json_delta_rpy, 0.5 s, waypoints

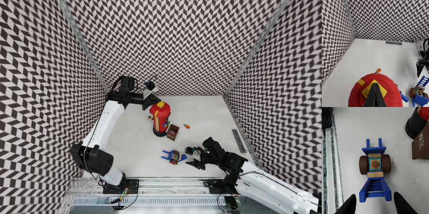R 132 -90 96, 18 69 -70, 97 -25 0, 57. L 363 82 350, 17 -92 -35, -98 -18 -2, 0. Camera -44 66 797, 63 1 -78, 0 -100 -1

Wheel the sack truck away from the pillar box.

{"right": {"position": {"x": 9.3, "y": 22.5, "z": -24.1}, "rotation": {"roll": 0.4, "pitch": 0.0, "yaw": 0.0}, "grip": 0.63}, "left": {"position": {"x": 0.1, "y": 0.0, "z": 0.1}, "rotation": {"roll": 0.0, "pitch": 0.0, "yaw": -0.1}}}
